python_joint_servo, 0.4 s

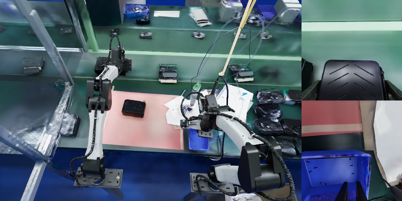R joints 11 75 44 -49 -4 -76, 226 -203 56, 15 11 -98, 99 -6 15, 13. L joints -2 149 122 -12 -2 0, 680 241 38, 78 1 -63, 0 -100 -2, 93. Camera -164 23 891, 56 2 -83, 5 -100 1
right.servo_j([0.190, 1.305, 0.766, -0.860, -0.078, -1.319])
right.gripper.move(0.013)
left.servo_j([-0.036, 2.609, 2.131, -0.202, -0.038, -0.007])
left.gripper.move(0.093)

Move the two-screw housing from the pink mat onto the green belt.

right.servo_j([0.275, 1.400, 0.704, -0.704, -0.064, -1.227])
right.gripper.move(0.012)
left.servo_j([-0.036, 2.517, 2.082, -0.220, -0.039, -0.006])
left.gripper.move(0.094)
